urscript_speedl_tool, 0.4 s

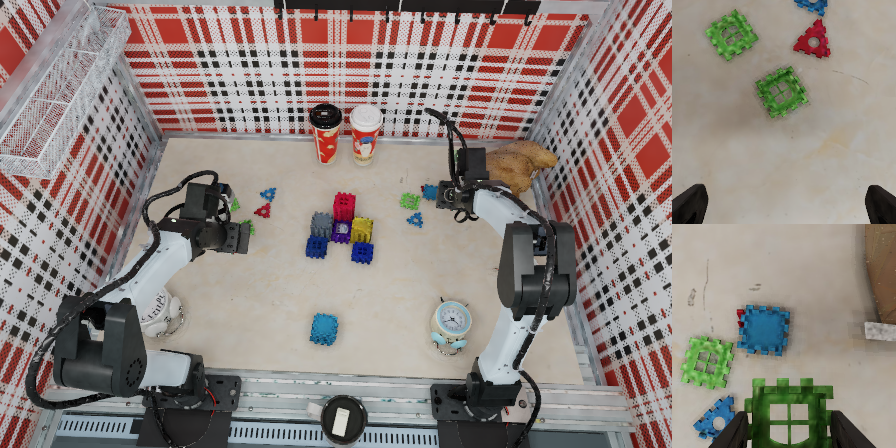R 296 855 640, 2 81 58, 99 5 -10, 49. L -254 832 509, 7 85 52, 99 0 -14, 91. Camera 942, 0 84 55, 100 0 0

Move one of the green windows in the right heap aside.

speedl(in_tool([-0.002, 0.000, 0.000, 0.00, 0.00, -0.01]), a=5) # right
rq_move(154) # right
speedl(in_tool([0.003, -0.001, 0.001, -0.01, 0.01, 0.01]), a=5) # left
rq_move(1) # left
